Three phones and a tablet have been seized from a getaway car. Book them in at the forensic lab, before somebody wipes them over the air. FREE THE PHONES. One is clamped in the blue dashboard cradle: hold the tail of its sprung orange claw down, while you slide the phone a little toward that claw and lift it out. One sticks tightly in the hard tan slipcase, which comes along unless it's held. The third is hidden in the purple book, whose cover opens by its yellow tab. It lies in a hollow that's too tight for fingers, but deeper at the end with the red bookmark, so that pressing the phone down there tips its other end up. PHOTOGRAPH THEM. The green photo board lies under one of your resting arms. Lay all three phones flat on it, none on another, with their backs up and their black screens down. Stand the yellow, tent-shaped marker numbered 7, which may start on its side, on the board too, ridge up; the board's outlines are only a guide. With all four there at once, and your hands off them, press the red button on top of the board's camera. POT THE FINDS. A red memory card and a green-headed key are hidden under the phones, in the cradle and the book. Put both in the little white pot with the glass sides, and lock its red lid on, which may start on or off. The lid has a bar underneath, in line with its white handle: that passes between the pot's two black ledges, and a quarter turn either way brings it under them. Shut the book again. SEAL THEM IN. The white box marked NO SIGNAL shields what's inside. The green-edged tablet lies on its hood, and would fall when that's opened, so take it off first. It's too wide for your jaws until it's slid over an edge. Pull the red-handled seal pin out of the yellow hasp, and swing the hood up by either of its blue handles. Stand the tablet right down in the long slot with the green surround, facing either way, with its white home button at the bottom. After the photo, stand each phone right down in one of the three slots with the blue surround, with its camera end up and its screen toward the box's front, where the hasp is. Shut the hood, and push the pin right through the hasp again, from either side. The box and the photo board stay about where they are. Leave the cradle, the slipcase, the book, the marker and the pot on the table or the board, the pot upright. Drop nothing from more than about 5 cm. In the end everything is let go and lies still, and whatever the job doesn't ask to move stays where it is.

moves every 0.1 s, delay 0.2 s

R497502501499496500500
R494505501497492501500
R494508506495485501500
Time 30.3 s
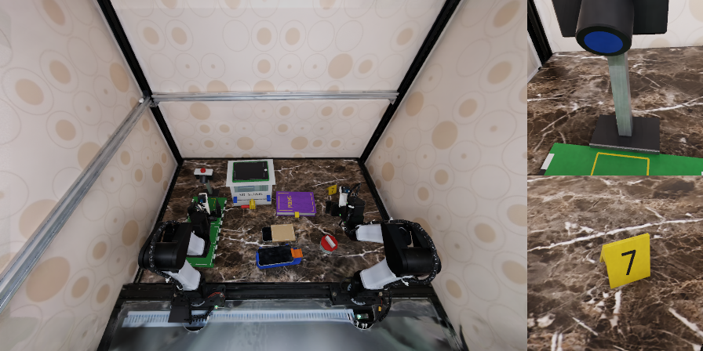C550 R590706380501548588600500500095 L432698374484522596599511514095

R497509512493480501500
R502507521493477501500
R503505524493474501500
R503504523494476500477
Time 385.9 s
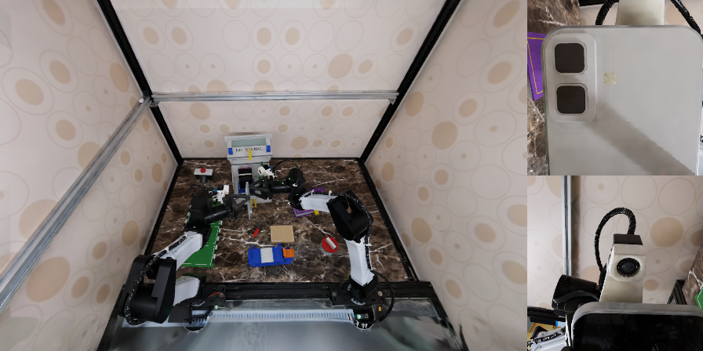C550 R484665367401492486490599511040 L486670354590508543511401495071

R498502494497498498482 L505488496507504500490
R498505494496497497484 L505488496507504500490
R498508494495497497488 L505488497508504500490
R498510494495497496491 L505487497508504500490
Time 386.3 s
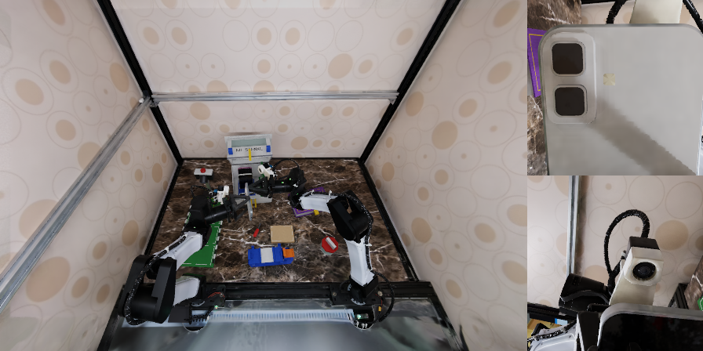C550 R484663367402490485488598515013 L486671354590509543511401497071

R498511494494497496500 L505486497509503500490
R498511494494498496500 L504488498508503500490
R498511495494498496500 L504488498508503500490
R498511495494498496500 L504488498508503500490
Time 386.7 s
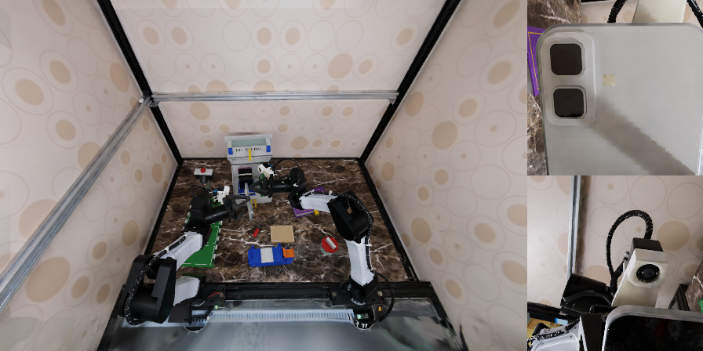C550 R484662367402490485487598515000 L486670354590509542511401497071

R498510494494497496500 L504489498507503500490
R498510494494497496500 L504489498507503500490
R498510494495497496500 L504489498507503500525
R499510494495497497500 L504489497507503500525
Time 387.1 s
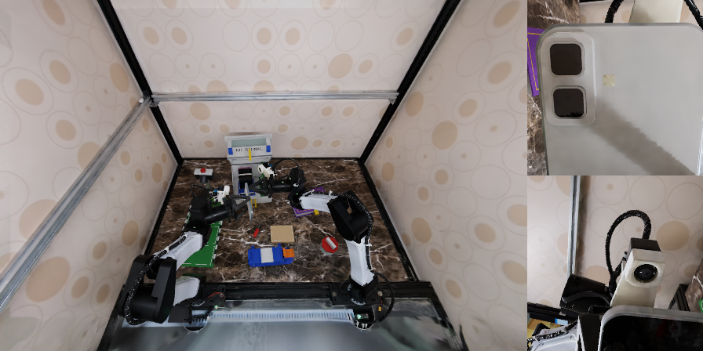C550 R484662367402490485488598515000 L486670354590508542511401496071

R501509497496498497500 L499492501505500500517
R511506510497502498500 L490496510502494501500
R515505516498504499500 L484499506499494501500
R512504513498503499500 L477501502497495501500
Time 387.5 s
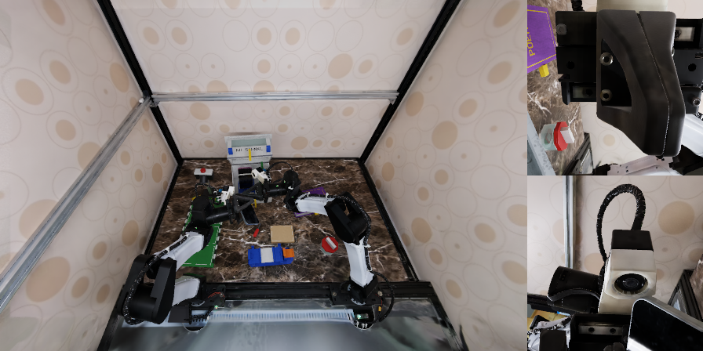C550 R479664360403491479489599511000 L490668348595505532509401489094

R507503506 L467502499497494501500
R501503499 L462505495495494501500
R500506500500502499500 L459509497497492501500
R501508503501505498500 L458513499498490501500
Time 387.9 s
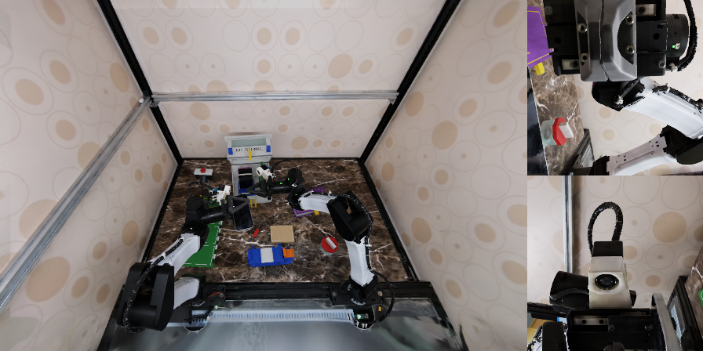C550 R483665365402492483490599510000 L485665346595503530508402484095

R506512510504511495500 L459521508500486501500
R511513516508516493500 L460525516501483502500
R515510518512520492500 L463528524502481501500
R519503520517522491500 L464529532502480501500
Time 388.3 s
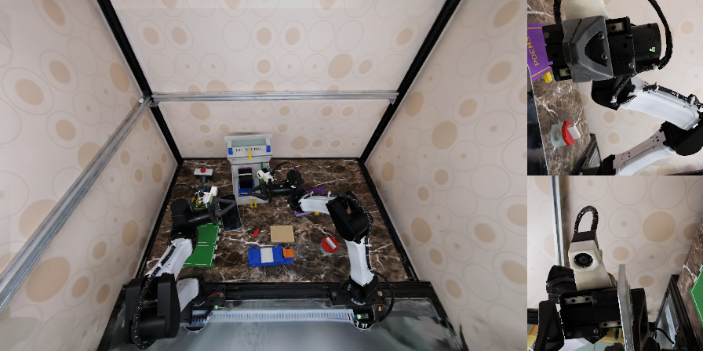C550 R484671365401496487495600508000 L473664345593502535510403478095

R519498519520523490500 L467532536500481500500
R517497518522522489500 L468531539499481499500
R513497516522521488500 L469532540497482499500
R510497515522520487500 L468533540495482498500
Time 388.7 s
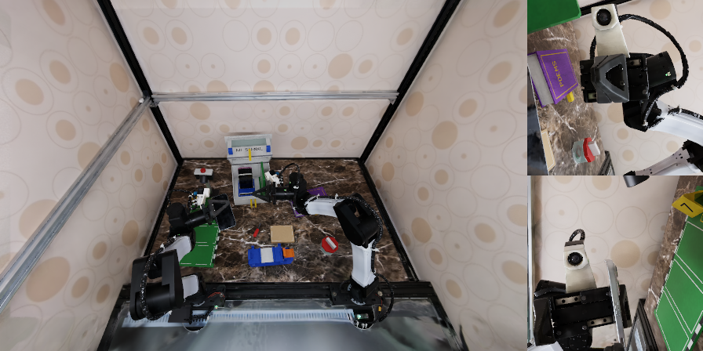C550 R489676369400508506508598517000 L466672352590501544513404476095

R508495514522519486500 L470530538494483498500
R506493512522518486500 L470526537494484498500
R504490509522517485500 L474518531494486498500
R503489509522517485500 L477514525494486498500
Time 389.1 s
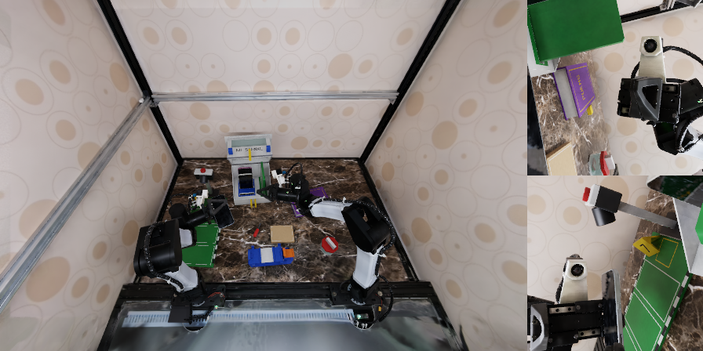C550 R493679374406518527526592529000 L461683359587502548513403481095

R503488510522517485500 L481510519493487498500
R502487511523517484500 L482509516493488498500
R502485511522517484500 L482509516493488498500
R501482511522517484500 L482509515493488498500
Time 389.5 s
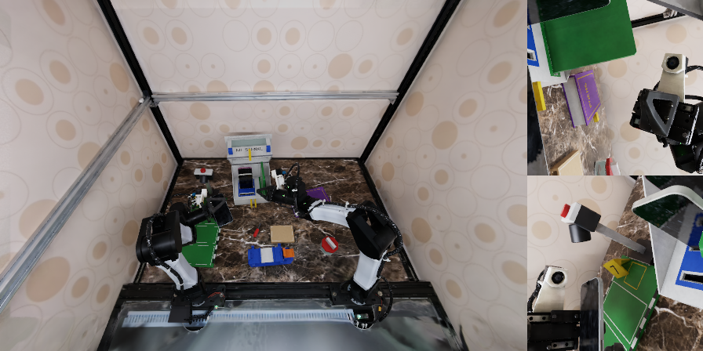C550 R493680375414527544544581538000 L460686362587502550513403481095

R499477512523517485500 L483509515493488498500
R497471514524517486500 L483509515493488498500
R495465516524517486500 L485508513493489498500
R494464517524517487500 L490507510494492499500
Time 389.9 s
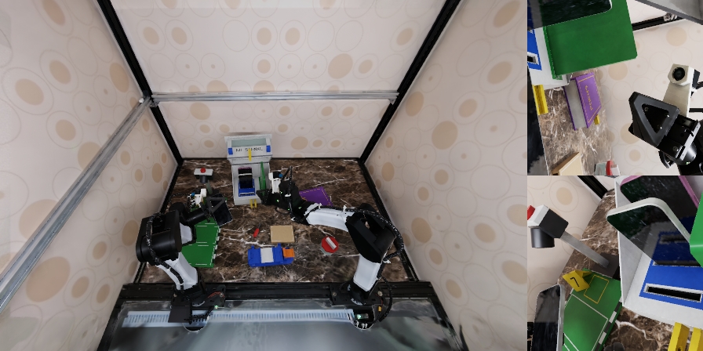C550 R492683376427534559564564542000 L458686363586502552513402482095

R493469517523517486500 L494505506496494499500
R493477517521518485500 L497503504498497500500
R492485518519518484500
R492485518518519484500
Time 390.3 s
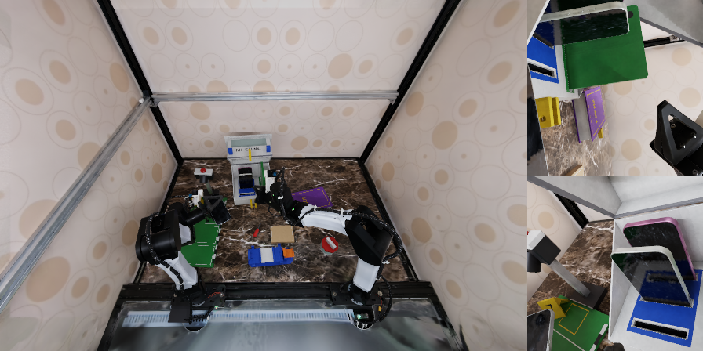C550 R489676379440530574577546544000 L455688366581504558513402488095

R492484519518519485500
R492482519518520486500 L501498499
R493484520517521487500 L501498499
R493486521517521488500 L501498499
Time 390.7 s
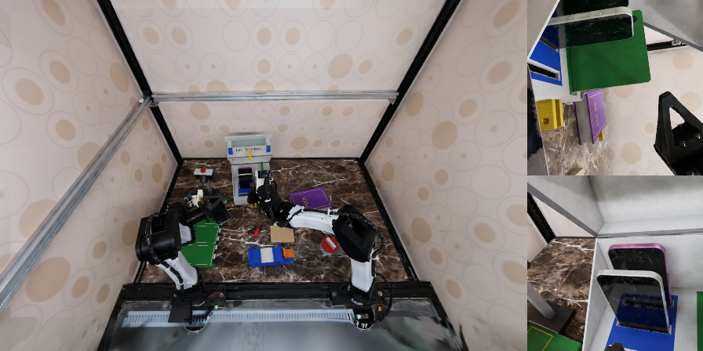C550 R485677383456527586589525538000 L455688367581505559513401490095

R493488523516521489500 L501498499
R493489523514520492500 L501498499
R496487517511516495500 L501498499
R496487512509512498500 L501498499
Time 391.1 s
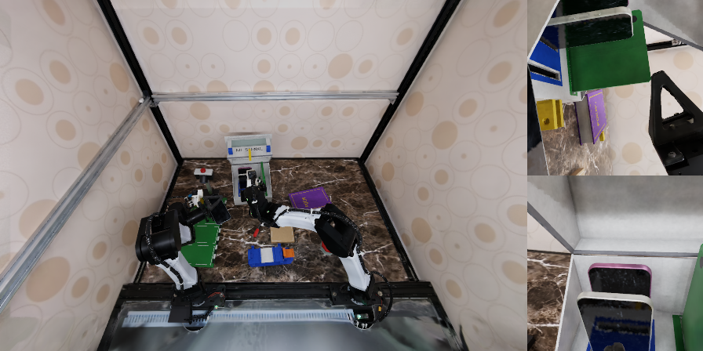C550 R481679389475520595597507524000 L455688367581505559513401490095

R496487509508509500500 L501498499
R493488508508507502500 L501498499
R493491506507506502500 L501498499
R493493504505504502500 L501498499
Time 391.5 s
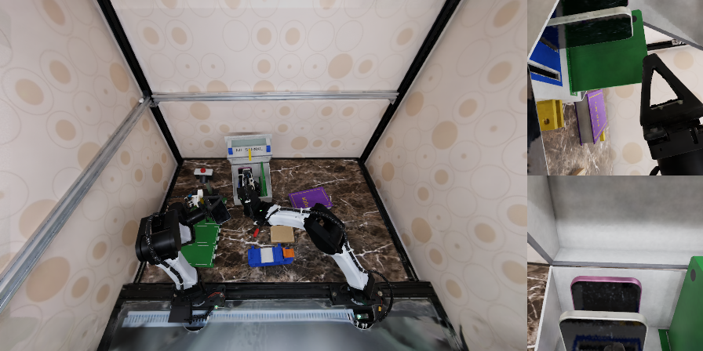C550 R481680394487516598599499514000 L455688367581505559514401489095

R493492502504502503500
R492491500504501504500
R493490500504501504500
R493491500504501504500
